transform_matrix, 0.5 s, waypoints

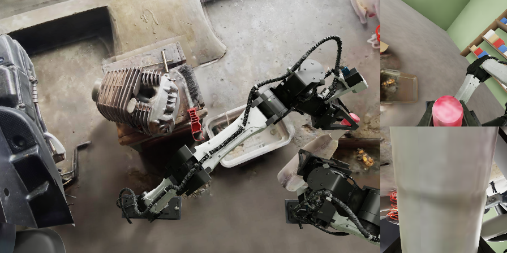R 168 -189 477, 67 5 -74, 18 96 23, 69. L 240 -239 586, -40 -91 -10, -73 25 63, 27. Camera 74 142 1228, 22 2 -98, 3 -100 -1
right matrix: -0.723 0.184 0.666 0.168 0.288 0.956 0.049 -0.189 -0.628 0.228 -0.744 0.477; gripper: 0.069
left matrix: 0.550 -0.732 -0.402 0.240 -0.330 0.252 -0.910 -0.239 0.767 0.633 -0.103 0.586; gripper: 0.027

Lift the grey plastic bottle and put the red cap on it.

right matrix: -0.723 0.184 0.666 0.167 0.288 0.956 0.049 -0.189 -0.628 0.228 -0.744 0.477; gripper: 0.029
left matrix: 0.542 -0.735 -0.407 0.237 -0.336 0.255 -0.907 -0.236 0.771 0.628 -0.109 0.585; gripper: 0.000
